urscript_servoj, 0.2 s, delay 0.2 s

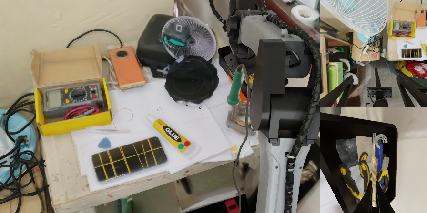R joints -19 129 104 -43 21 -25, 472 -425 51, 21 -46 -86, -1 -88 47, 9. L joints 14 78 97 -83 6 11, 278 250 289, 44 0 -90, 2 -100 1, 93. Camera -40 1 688, 58 -19 -79, -30 -95 1
servoj([-0.3235, 2.2557, 1.8126, -0.7481, 0.3735, -0.4446]) # right
rq_move(230) # right
servoj([0.2430, 1.3632, 1.6945, -1.4566, 0.1114, 0.2001]) # left
rq_move(0) # left

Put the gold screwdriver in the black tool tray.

servoj([-0.3222, 2.2482, 1.8026, -0.7460, 0.3740, -0.4433]) # right
rq_move(198) # right
